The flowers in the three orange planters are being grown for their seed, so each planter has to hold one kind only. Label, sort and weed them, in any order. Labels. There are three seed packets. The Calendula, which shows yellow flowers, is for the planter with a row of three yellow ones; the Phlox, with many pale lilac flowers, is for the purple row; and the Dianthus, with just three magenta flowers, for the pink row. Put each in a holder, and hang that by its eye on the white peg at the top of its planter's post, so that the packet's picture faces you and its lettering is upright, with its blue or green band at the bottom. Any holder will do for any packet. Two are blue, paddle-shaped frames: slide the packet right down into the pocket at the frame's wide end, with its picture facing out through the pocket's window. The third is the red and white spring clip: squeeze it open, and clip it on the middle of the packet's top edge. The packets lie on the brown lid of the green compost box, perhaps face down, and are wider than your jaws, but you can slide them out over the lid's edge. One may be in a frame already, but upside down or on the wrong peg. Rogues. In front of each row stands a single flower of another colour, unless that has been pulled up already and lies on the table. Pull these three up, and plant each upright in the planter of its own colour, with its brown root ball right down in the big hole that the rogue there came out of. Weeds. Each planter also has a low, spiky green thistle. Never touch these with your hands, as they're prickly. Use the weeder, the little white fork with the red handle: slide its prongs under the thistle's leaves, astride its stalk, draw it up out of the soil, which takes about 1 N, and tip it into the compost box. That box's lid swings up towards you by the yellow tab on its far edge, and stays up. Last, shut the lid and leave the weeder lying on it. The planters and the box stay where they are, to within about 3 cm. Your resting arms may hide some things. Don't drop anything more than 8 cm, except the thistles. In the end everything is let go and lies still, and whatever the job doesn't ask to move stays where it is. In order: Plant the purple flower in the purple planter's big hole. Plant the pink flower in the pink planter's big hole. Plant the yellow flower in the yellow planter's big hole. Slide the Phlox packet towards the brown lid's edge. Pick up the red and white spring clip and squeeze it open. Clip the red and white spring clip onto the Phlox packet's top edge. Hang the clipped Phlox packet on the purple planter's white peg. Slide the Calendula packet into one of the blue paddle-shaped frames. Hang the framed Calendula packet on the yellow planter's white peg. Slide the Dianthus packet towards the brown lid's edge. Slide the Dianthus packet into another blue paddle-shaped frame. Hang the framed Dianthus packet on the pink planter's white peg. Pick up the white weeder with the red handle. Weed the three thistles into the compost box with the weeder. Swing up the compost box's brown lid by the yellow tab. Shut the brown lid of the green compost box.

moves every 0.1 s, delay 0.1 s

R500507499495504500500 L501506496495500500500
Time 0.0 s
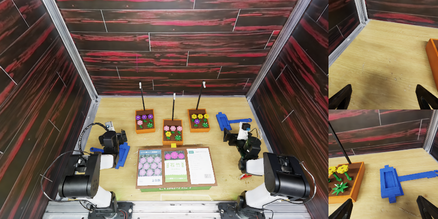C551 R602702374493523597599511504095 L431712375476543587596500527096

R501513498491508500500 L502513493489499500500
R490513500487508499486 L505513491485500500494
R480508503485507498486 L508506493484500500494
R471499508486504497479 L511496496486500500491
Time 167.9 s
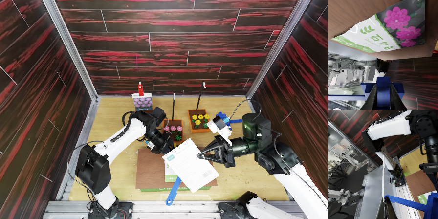C551 R531630302403521486500556583003 L517681324564568464547502588020

R483480497536504501498
R483480498536505501498
R483483502535506501498
R483484505535507502498
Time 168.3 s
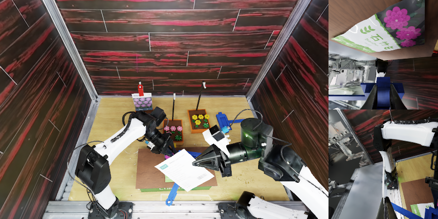C551 R526625294404524486494530595002 L517680324564568464547502588020

R483486508535509502498
R481488510535510501498
R481487513535511501498
R481485515535512502498
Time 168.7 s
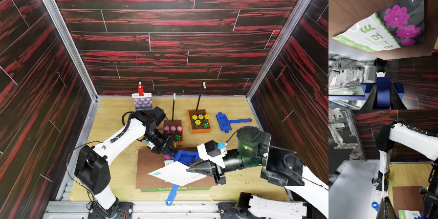C551 R520625289405529491491502600002 L517680324564568464547502588020

R481487518535513502498
R481489518534514501498
R482488518534514502498
R482488518534514501498
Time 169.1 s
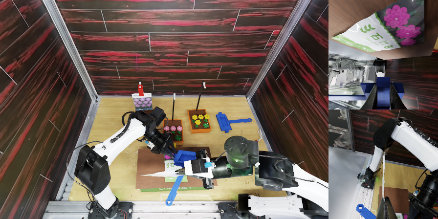C551 R513628288407536501492475596002 L517680324564568464547502588020

R481493519533514500498
R481497518532514499498
R482503516530514499498
R483509514529513498498
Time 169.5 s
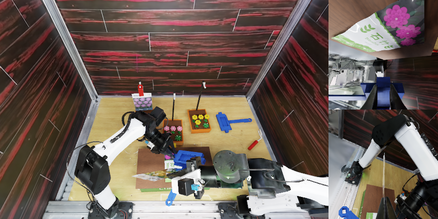C551 R507632287409539514492449586002 L517680324564568464547502588020

R491518513523511497498
R497519512517509498498
R502515511512508500498
R504505509509506503498
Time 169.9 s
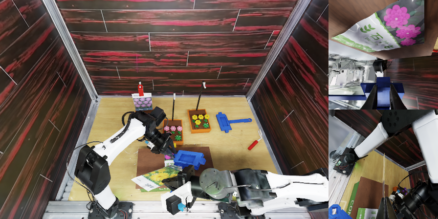C551 R504644286414545524487435575002 L517680324564568464547502588020

R506496508507505506498
R507492509505505507498
R506492509504505507498
R505492509503505507498
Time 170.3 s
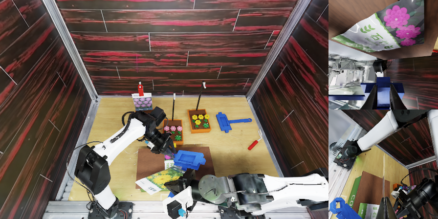C551 R506649286415546526485432572002 L517680324564568464547502588020

R504492508503505506498
R504491508503504506498
R504490508503504506498
R504492508503504506498
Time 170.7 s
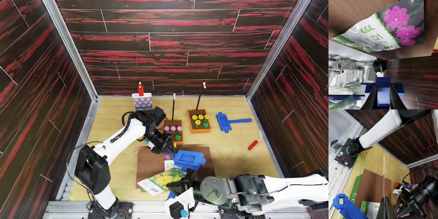C551 R507652285415547526485432572002 L517680324564568464547502588020

R502490508503504506499
R501488507503504506499
R499485507503504507499
R499484507502504507499
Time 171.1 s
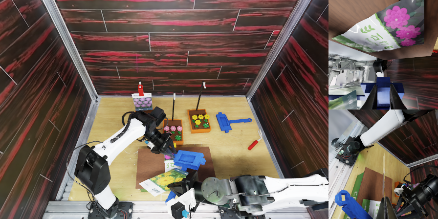C551 R508654285416547526484432572002 L517680324564568464547502588020

R500485508502504507499
R500484508502505506499
R500486508502504506499
R500490507502504504499
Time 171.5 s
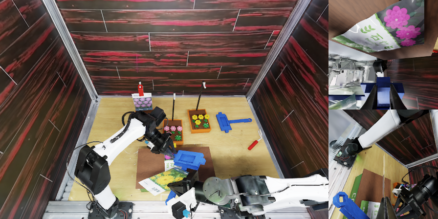C551 R508652286415544527487431572002 L517680324564568464547502588020

R499494504501502502499
R500497502
hold
hold
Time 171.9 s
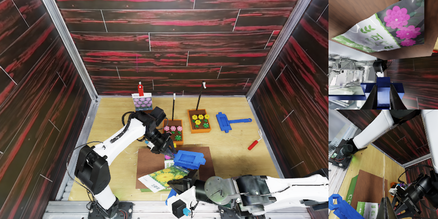C551 R508650287414541530491430571002 L517680324564568464547502588020

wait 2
R501502499500499499499
R502505497500497499499
R504509497500497498499
R506514496500496498499
R507518497500496497499
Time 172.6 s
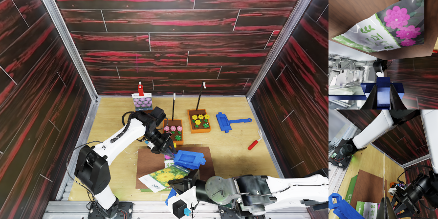C551 R509650287414541530491429570002 L517680324564568464547502588020

R508519499500496496499
R507517500501496496499
R508517500501495496499
R508518500502494495499
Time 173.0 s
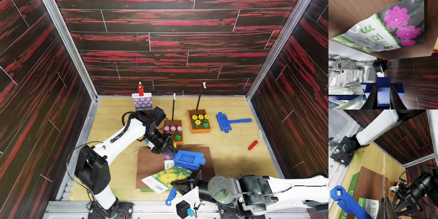C551 R511653287414542528488429569002 L517680324564568464547502588020

R508517501502494495499
R507514502501496496499
R506513502500497496499
R505512502499499497499
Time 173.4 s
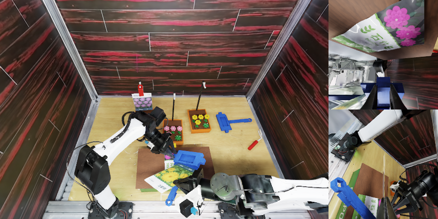C551 R514655289414543527485428567002 L517680324564568464547502588020

R503512502
R499511501499498499499
R495509499499496501499
R492510500499496501499
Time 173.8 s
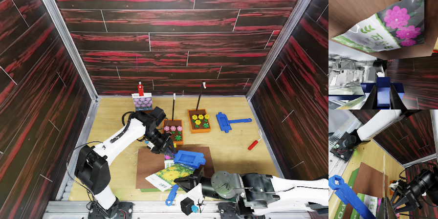C551 R514655290414543527485427567002 L517680324564568464547502588020

R491509500499496502499
R493512498499494500499
R496517496499492497499
R500517494498489497499
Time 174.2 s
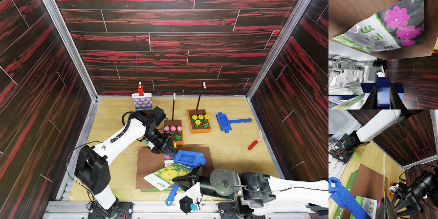C551 R513656291412541525485427567002 L517680324564568464547502588020

R503515493498487497499
R507513492497486498499
R509511492497485499499 L502498499
R511512491497485499499 L502498499
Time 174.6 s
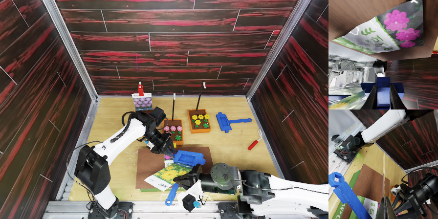C551 R514657292411541518480428566002 L517681324564569465547502588020

R511512491497484498499 L502498499
R512515492499485497499 L501498500
R513517494500486495499 L501498500
R515522493505486493499 L501498500
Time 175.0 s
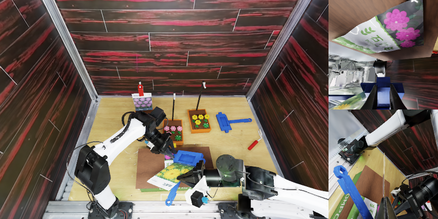C551 R517657293408539509475427564002 L517681324564568465547502588020

R516525494509486490499
R518527494513485489499
R519529495515485488499
R518525500515487488499
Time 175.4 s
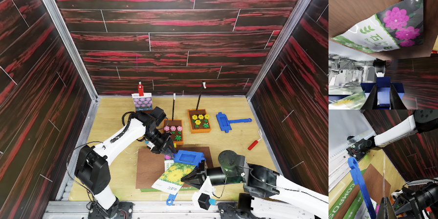C551 R521659292409542501465423553002 L517680324564568465546502589020

R516521503514490489499
R513516504512492491499
R510510502508492493499
R508507502505493495499
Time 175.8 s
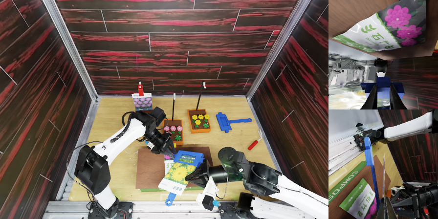C551 R526664295413550502454419537002 L517680323564567464547502588020

R507506503504494496499
R506504502504494496499
R505504501502495497499
R503503500501497497499
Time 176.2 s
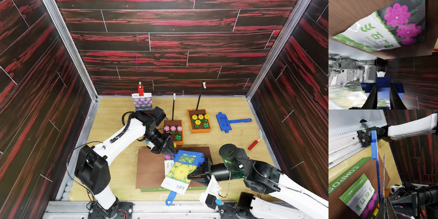C551 R527664296414551501451419532002 L517680324565567464548502588020

R502503500 L500502501
R502503500 L500502501
R502503500 L500502501
R502503500 L500502501
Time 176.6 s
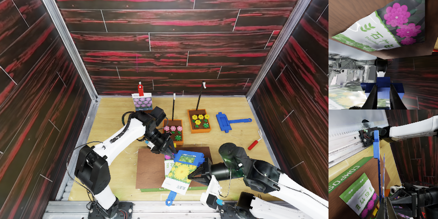C551 R528664296415552500450419530002 L517680324565567464547502588020

R501503500
R501502500
R501502500
R501502500
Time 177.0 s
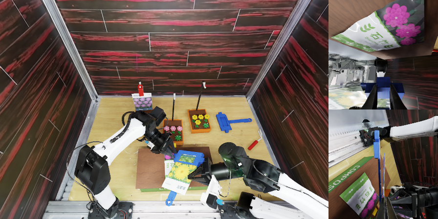C551 R528664296415553500450419529002 L517680324565567464547501588020

R501502499
R501502499
R501502499
R501502499
R501502499
R501502499
R500502500
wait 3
R500501500500500500516
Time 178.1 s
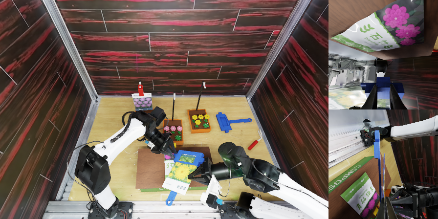C551 R528665296415553500449419530002 L517680324564568464547502588020

R500501500500500500516
R500500500500500501512
hold
L500498499
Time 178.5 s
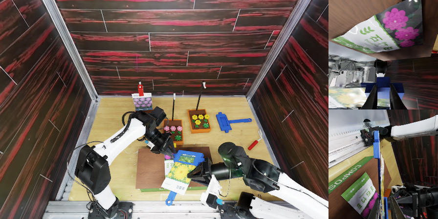C551 R528665296416554500449420530017 L517680324564569465547502588020

R499502499 L500498499
R500502498499499500500 L501498499
R501501497 L501498499
R509499492498495498500
